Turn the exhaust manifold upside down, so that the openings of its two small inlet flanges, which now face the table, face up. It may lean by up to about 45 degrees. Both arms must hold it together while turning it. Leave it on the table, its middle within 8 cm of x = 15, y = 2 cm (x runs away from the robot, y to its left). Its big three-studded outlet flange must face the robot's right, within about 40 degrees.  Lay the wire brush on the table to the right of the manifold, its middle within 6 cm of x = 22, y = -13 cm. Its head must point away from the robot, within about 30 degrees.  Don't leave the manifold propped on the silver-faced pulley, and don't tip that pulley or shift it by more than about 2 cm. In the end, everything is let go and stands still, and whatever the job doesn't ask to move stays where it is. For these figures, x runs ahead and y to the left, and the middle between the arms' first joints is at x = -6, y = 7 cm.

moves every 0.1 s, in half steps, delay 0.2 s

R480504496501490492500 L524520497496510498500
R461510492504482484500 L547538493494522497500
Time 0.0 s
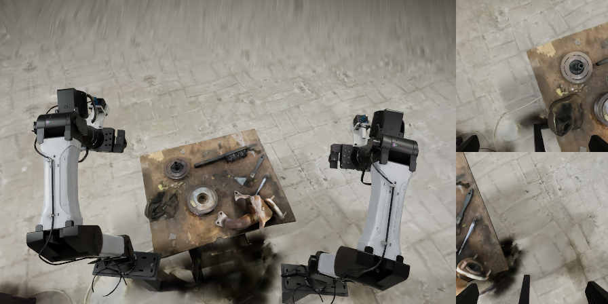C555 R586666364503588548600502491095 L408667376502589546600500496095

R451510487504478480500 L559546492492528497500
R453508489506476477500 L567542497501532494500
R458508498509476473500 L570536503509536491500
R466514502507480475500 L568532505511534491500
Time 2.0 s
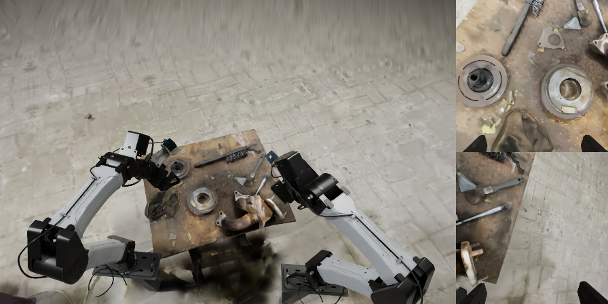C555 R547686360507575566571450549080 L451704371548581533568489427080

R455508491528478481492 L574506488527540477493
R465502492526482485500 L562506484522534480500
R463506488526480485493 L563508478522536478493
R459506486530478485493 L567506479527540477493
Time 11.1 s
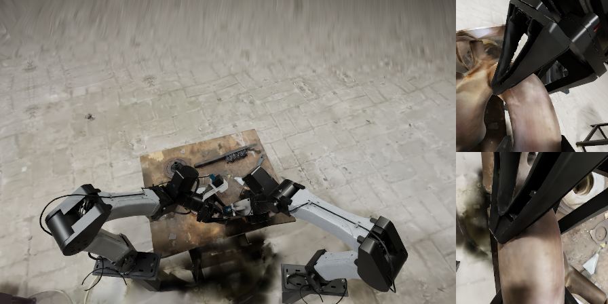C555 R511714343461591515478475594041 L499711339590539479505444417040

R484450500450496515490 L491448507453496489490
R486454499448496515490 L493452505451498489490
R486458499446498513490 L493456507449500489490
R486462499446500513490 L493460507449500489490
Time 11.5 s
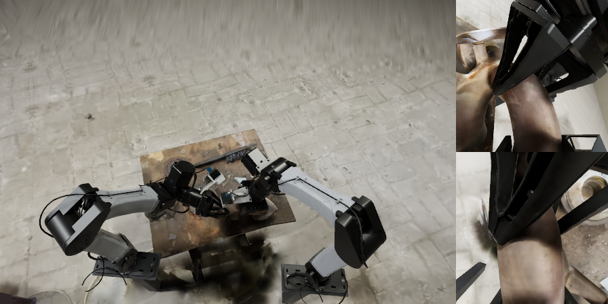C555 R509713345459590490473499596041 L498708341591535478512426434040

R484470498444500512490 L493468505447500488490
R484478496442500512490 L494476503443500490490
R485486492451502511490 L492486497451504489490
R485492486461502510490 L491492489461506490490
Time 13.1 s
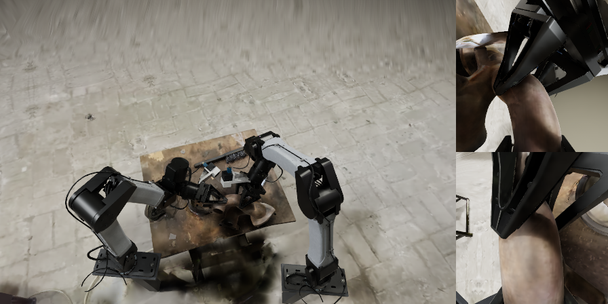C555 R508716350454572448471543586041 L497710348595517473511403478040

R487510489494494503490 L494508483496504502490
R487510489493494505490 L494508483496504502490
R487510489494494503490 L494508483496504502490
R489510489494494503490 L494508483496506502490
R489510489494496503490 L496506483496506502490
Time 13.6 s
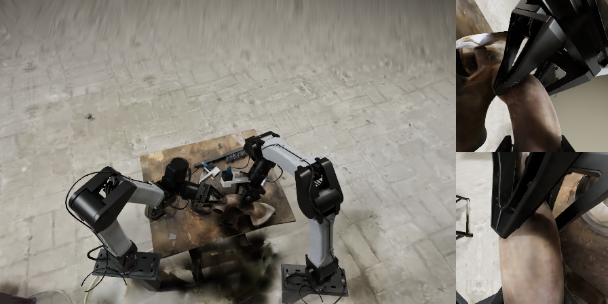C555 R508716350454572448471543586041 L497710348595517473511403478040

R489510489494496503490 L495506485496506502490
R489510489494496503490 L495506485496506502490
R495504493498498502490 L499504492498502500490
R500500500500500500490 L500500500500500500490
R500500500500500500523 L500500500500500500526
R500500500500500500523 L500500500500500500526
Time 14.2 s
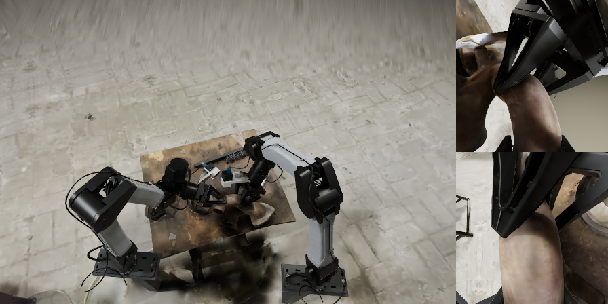C555 R508716350453572448471543585041 L497710348595517474511403478040

R498500498500500500521 L502500500500500500524
R503496490 L502494504
R505496488494500495500 L503490508
R505496488494500495500 L503490508
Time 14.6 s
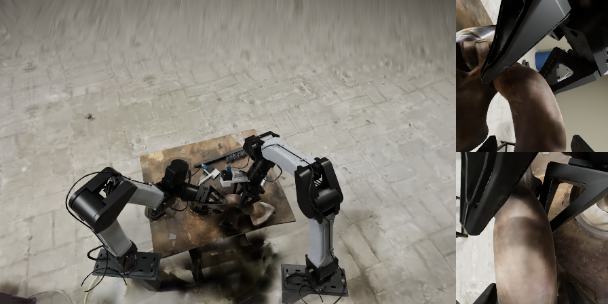C555 R507716351452572450470540587063 L496711347595518473513403480065

R512482499499504492500 L484488520511496493500
R517468512505508488500 L467486531515494491500
R522448520516510486500 L444480540528492487500
R523428527528510487500 L427476547538488484500
R522430522525508491500 L442474532538492484500
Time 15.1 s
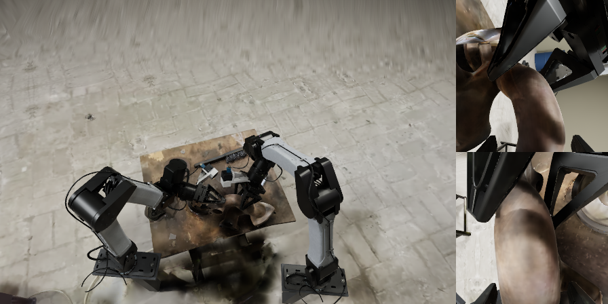C555 R508716351455574450473542587063 L494711349595517475512403479065

R521430510531504493500 L449474525544494486500
R518436500535500494500 L454474521549494489500
R513444487539494496500 L456472522557492490500
R508450481542488498500 L460474522563490492500
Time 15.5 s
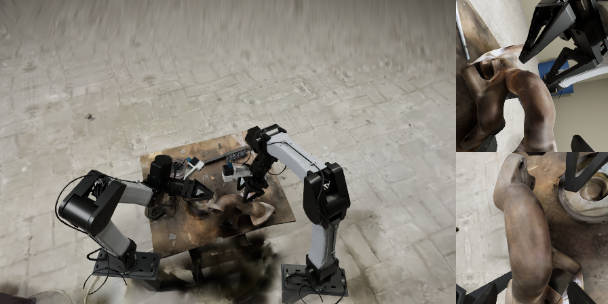C555 R511708354458582461477532592063 L485709355597515483508406466065

R498466476544484501500 L470482515563494496500
R494478481546482503500 L474486513564494499500
R491486487548484505500 L478488514564494501500
R489486493550484507500 L480490514564494503500
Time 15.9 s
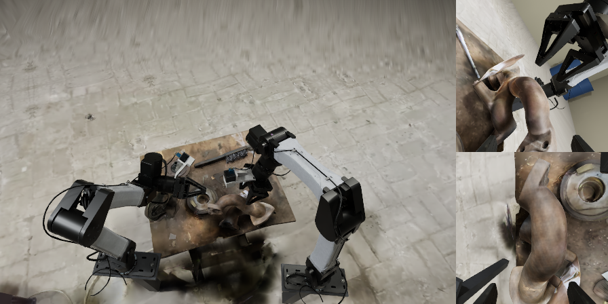C555 R512702350461588474471516595063 L479705357598515490506418443065

R486486497551484509500 L482494514566494505500
R484486502551486511500 L484498516566494505500
R481488506553488512500 L486498517566496507505
R479488510553490514500 L486500517566496507505
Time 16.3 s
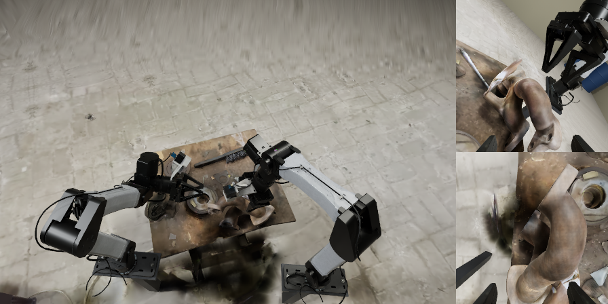C555 R512702344463592487463498593063 L477703357598516494506436423065

R478486514553492514500 L486498515566496507506
R478484518553496516500 L486496515568498507500
R476482522552500518500 L486498515568498507505
R473482523550502519500 L486500515566500507500
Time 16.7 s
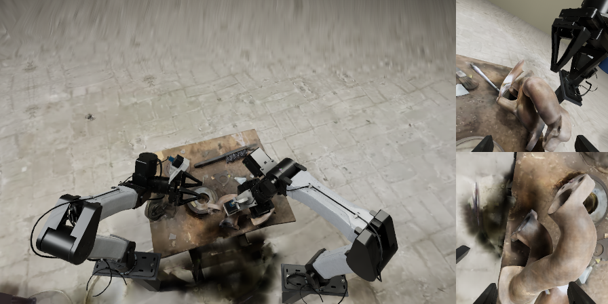C555 R511703341461592502456479588063 L476703357598519497505460409072

R473478527550506523500 L487502513566500507505
R471476529550508525500 L487502513566502507500
R471472529549510527500 L487502511566502507505
R469468529547512529500 L485504510566502507500
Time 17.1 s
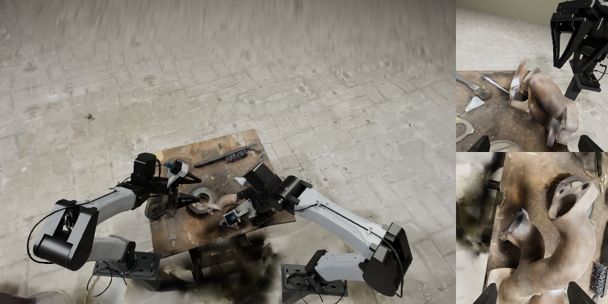C555 R510705340458589519455462581063 L475703356598521500503487401078

R471464531547516531500 L485504509566502507506
R471462531545518533500 L485504509566504507500
R473460529544518537500 L485504509564504507500
R473456529542520539500 L485506509564504507500
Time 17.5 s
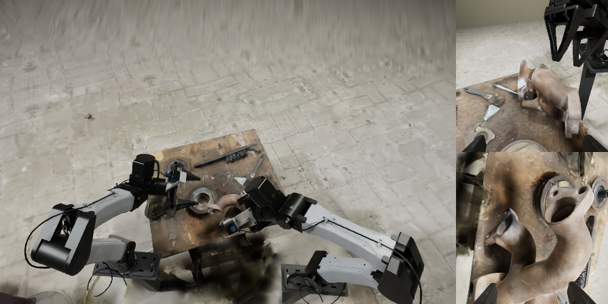C555 R509707340453581535460445573063 L474703356597523502498515401084

R473454529540522542500 L485506507564504507500
R473450529540524544500 L485506505564504507500
R477448526537524546500 L487504505564504507500
R479446524535524548500 L487504505564504507500
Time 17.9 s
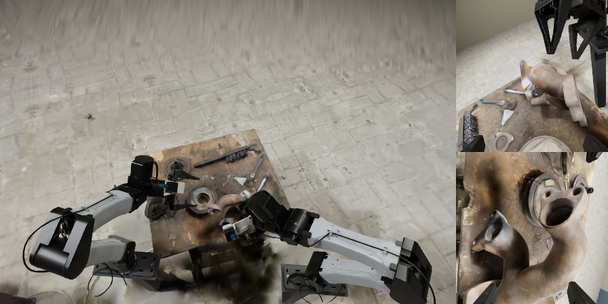C555 R508709339448571548469432566063 L473703355597523503493541409085

R484444522533526550500 L487506505564504505500
R486444521531528551500 L487506505562506504500
R490446519529528551500 L489506505564506505500
R494446517529528553500 L491500505566506505500
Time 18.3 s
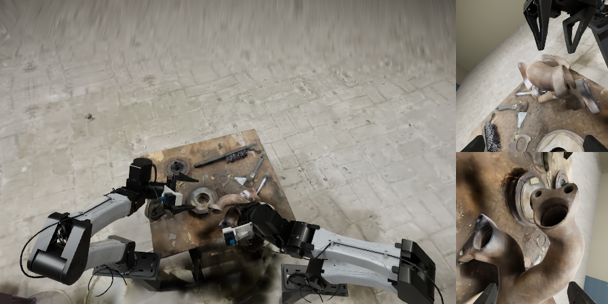C555 R508711339445558560481422559063 L472704353597523504488564424085

R498448516526528555500 L492502501566506505500
R501448514524528555500 L494502501566506505500
R503446514522528557500 L498504498566506505500
R505446515520528556500 L500504496566506505500
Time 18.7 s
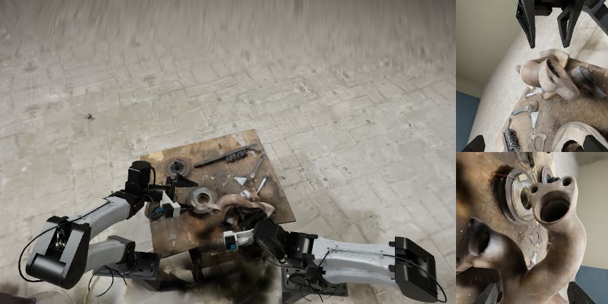C555 R509713339445546570495415552063 L472705351597523505484582445085

R506452517519528552500 L507504491566506507500
R506454517519526550500 L513504487566506507500
R498450524518522544500 L517506488555504508500
R489444527516518540500 L515506491544500507500
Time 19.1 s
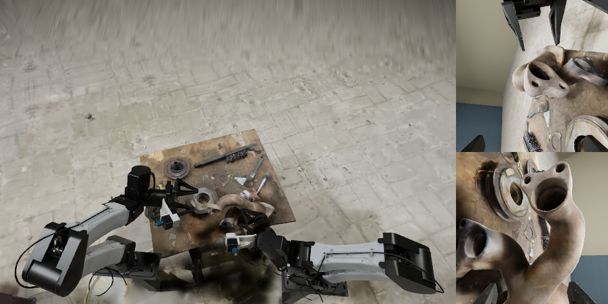C555 R511715339447535577509412546063 L472707348597523506479593470085

R483438526512514537500 L512504499534496505500
R483438524512512535500 L510502503526494505500
R485440525511510531500 L510502505522494504500
R486444523511510529500 L508502505520494504500
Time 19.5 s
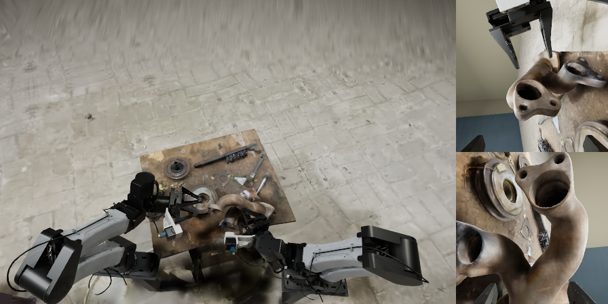C555 R510717340450530581515411542063 L475708343597525505476596489085

R484444522511510527500 L508502505520494504500
R482446520511508525500 L508500505518494502500
R484442520511508525500 L505498509516494502500
R484438518511508527500 L503498512514492501500
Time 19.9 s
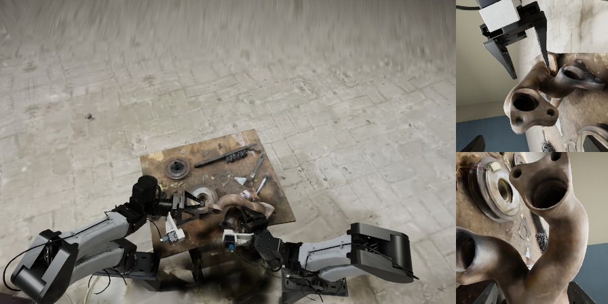C555 R510718342451528582517411541063 L477709341596526505474596495085

R486438517511506527500 L500494516512492499500
R486440515509506525500 L499494514510492499500
R489442513509506525500 L498494516508494499500
R489444511510506523500 L499494514508494499500
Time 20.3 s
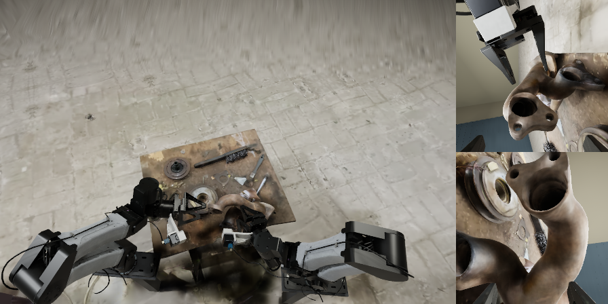C555 R509717343451527583519410540063 L478710340596527506473596497085

R491450511508504523500 L499494512506494499500
R493460507506504519500 L499496508506496501500
R496474504505502513500 L497498506
R496486502503500506500
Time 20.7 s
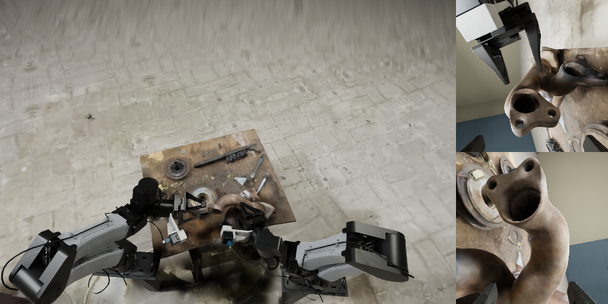C555 R508713344451522585525411537063 L478709341596526509473596499085

R498496500
hold
R500506498
R500508498
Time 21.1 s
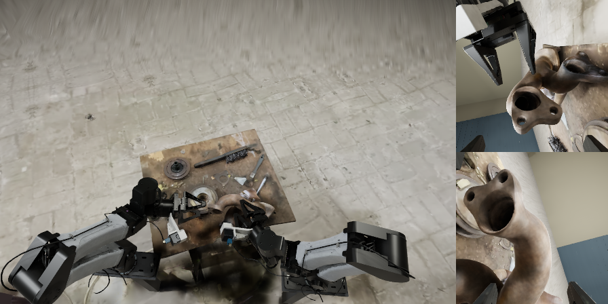C555 R508709345451517585530411535063 L478709342596526510473596501085

R500508498
R500508498
R500508498
R500506498
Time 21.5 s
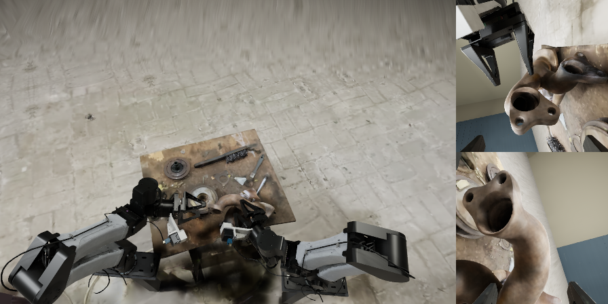C555 R508709345451517585530411535063 L478709342596527509473596501085

R500506498
R500506498 L502496500
R500506498
R500504498
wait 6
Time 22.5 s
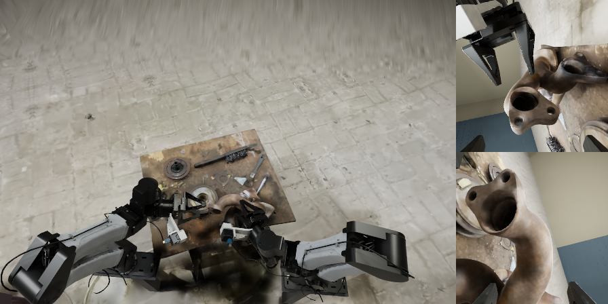C555 R507710345451518585529411535063 L478709342596527510473596500085

hold
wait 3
R492502515 L522504502
R485506529 L540508504
R480504536 L548510505
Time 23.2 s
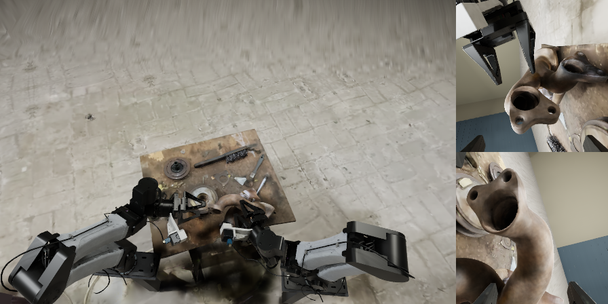C555 R507710345451518585529411536063 L478709342596527510473596501085

R475490528501498506500 L535506512500494498500
R469474523503496512500 L529496515502492496500
R472474521505496513500 L527488515505492494500
R476480522503496508500 L527498511502494496500
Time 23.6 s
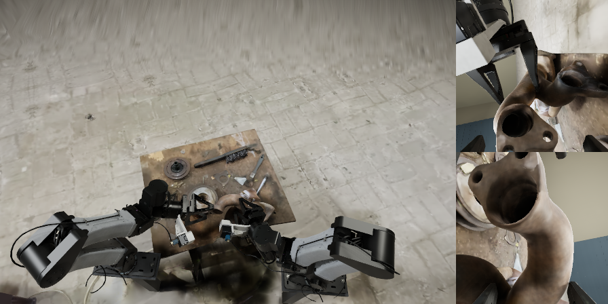C555 R507714349452522585525411537063 L484712341595529508471596499085

R478484520503498508500 L523502508
R478480518503498508500 L519502508
R478482518503498508500 L519498508
R480482518503498506500 L519498506
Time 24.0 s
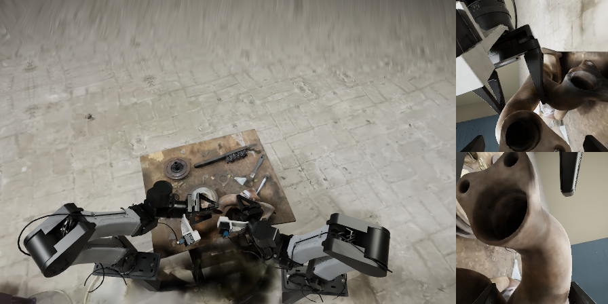C555 R505714351451522585526411538063 L488712342595528510472596499085

R484482514503500506500 L514498505
R485482510503500506500 L508500505
R487484509503500506500 L504500502500498500487
R489486509503500506500 L504502500500500500487
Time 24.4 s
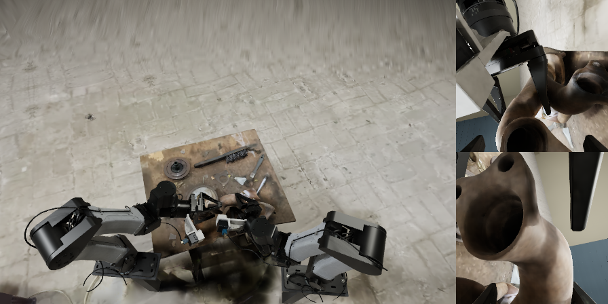C555 R504714353451522584526411538063 L490712343596527511473596500085

R489486509503500506489 L502504498500500500485
R489484509503500506489 L502506498498500500491
R489484509503500506486 L502504498498500500487
R493488505504500504491 L502502498500500500491
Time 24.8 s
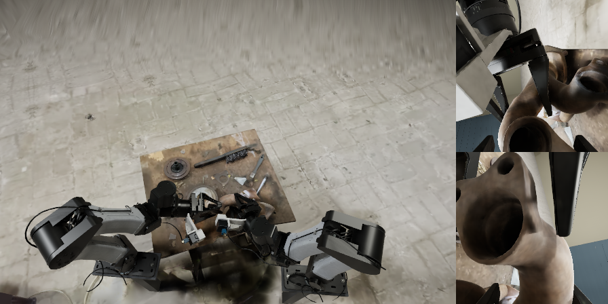C555 R503713353450521584526411538055 L491712343596527511473596500067

R495490506504502504460 L502500498500502498460
R495490506504500502460 L500500498500502500460
R496490504504500500460 L500500498500502500460
R496492504
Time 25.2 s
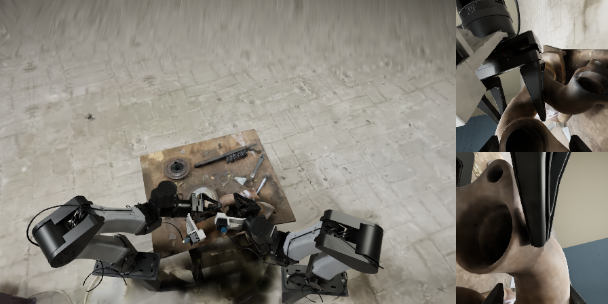C555 R503713353450520584529412538051 L491712343596527512473596500062

R496492504
R496492504
R496492504
R496492504
R496492504
R496492504
R496492504
R496492504
R496492502
R496492502
R496492502
R496492502
R496492502
R496492502
R496492502
R494472503490492495490 L503476494488494497490
R492452503479484494490 L503450492475486493490
R492454503467478491490 L505446492463480490490
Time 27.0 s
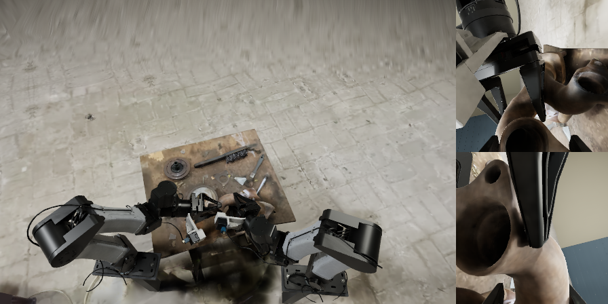C555 R503713354450520584530413539051 L491712344595527512473596499061

R494460501463476488490 L506450499461476488490
R496472504463476488490 L507462511459470488460
R496478504461476488490 L507468513459468488460
R496478500465474490490 L505468515459466486460
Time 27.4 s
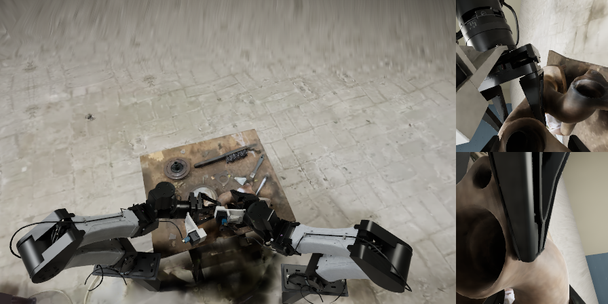C555 R500710354442539572521422559050 L491707341595528513476594478059

R496480498463474492490 L505470513457464486490
R494484495463474492490 L503474514455464485490
R494488497463474492490 L500478516455464485490
R494492495460474494490 L498482516453464485490
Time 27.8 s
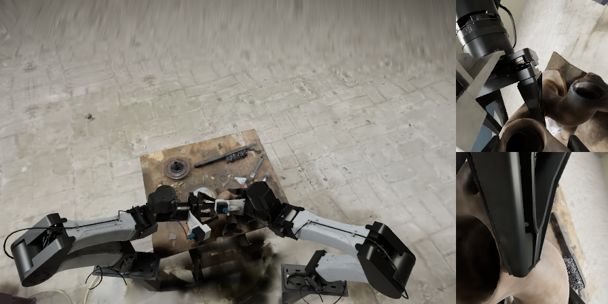C555 R499711354437558552507438578049 L492705340594528520484588455059

R495496491456474495490 L499486514451464487490
R497500488454476495490 L499490512447464486490
R498504484452476493490 L499494510445466484490
R500508480448478493490 L499498506443466484490
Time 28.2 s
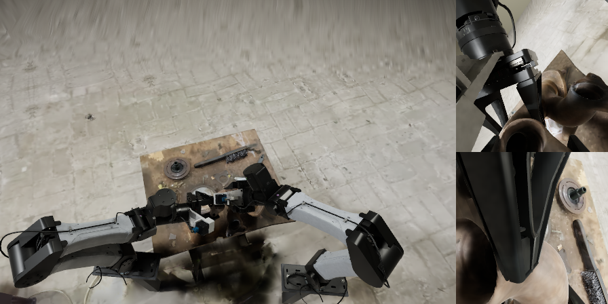C555 R497711355435570529492455589049 L491703342591528529496577437059

R502512476446480492490 L500500504441466484490
R503516470443480492490 L500504500437468483490
R505520466441480490490 L500508498435468483490
R508526463439480488490 L500514496431470483490
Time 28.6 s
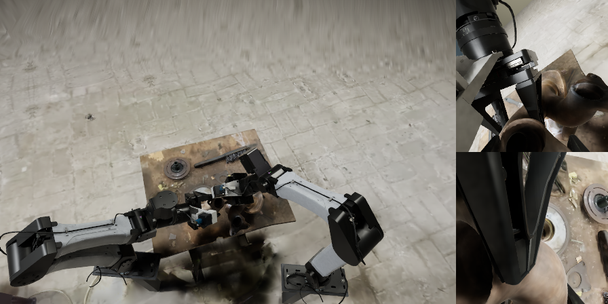C555 R495712356436576505477474594048 L491702343588530538511564424059

R511530457437480485490 L503518492429470483490
R513536451435480483490 L503522488428472480490
R516540445433480483490 L504528484426472480490
R518546442434478481490 L506534483424474480490
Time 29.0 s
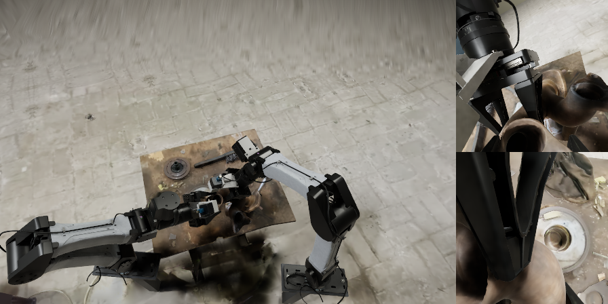C555 R493714357440577480464496593048 L490702346582533546528547416059

R520550440434476479490 L506540481424474480490
R522552444444478482490 L508544479434480481490
R522550446455482487490 L510544477446486482490
R521542452469484493490 L512536477459492486490
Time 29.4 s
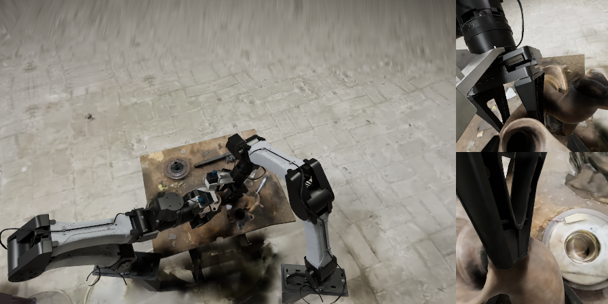C555 R492719355448572455456522587047 L489705347577540549543523413059

R516534459478484496490 L512528481469496485490
R512534465482482498490 L510528485473496487490
R511536467484482500490 L508528485475496487490
R509536467486482503490 L508528485475496487490
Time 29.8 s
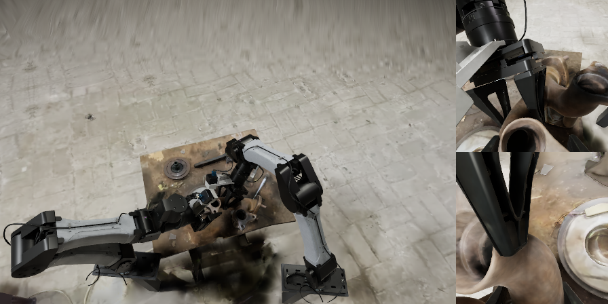C555 R493723352452568444456537582047 L489710346576545547549509413058

R507538469488482503490 L507528487477496488490
R507534469489482505490 L507522487481498490490
R505528470493482507490 L507518487483500490490
R503526472495482508490 L505516486485500490490
